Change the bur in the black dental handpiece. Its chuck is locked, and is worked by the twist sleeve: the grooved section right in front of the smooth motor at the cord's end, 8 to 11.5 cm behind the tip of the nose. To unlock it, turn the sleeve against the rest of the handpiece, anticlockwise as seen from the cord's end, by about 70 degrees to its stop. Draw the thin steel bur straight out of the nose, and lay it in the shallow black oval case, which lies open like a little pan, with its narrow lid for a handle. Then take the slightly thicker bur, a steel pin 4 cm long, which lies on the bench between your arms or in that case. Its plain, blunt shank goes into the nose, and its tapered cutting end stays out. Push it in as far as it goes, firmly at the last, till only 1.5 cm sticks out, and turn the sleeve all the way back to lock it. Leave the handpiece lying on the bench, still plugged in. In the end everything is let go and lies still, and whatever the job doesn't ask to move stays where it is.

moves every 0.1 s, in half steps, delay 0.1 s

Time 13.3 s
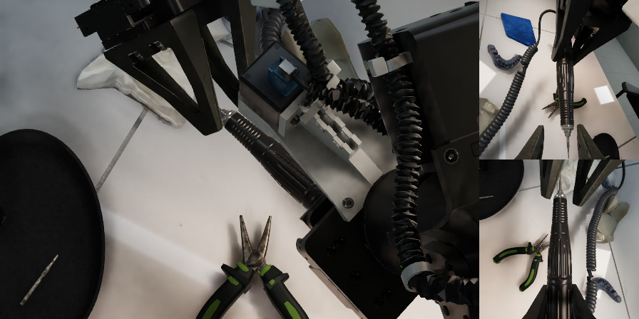C568 R519663307471589535569494573023 L504663322545547424438456436033

L513490477495496496500
L513490477495496496500
L512486480495496496500
L508482485497496495500
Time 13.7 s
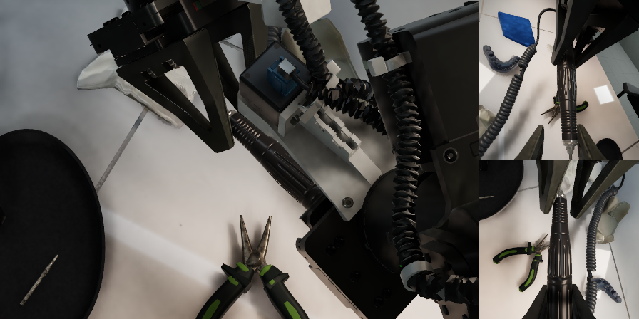C568 R519663307471589535569494573023 L506665320545547424438455436033

L505478488497496495500
L503478489497498495500
L503476489497498495500
L501476488497498495500
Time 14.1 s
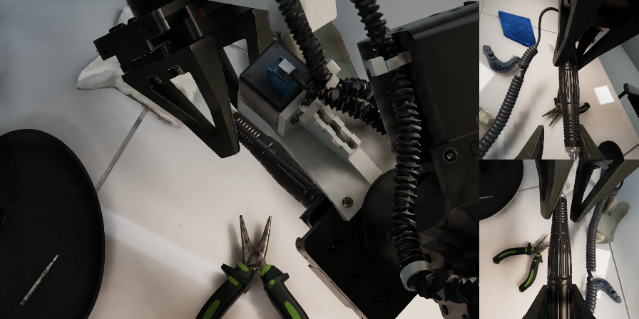C568 R519663307471589535569494573023 L507665320545547424439455435033

L502478490497498495500
L501484493
L501494497
hold
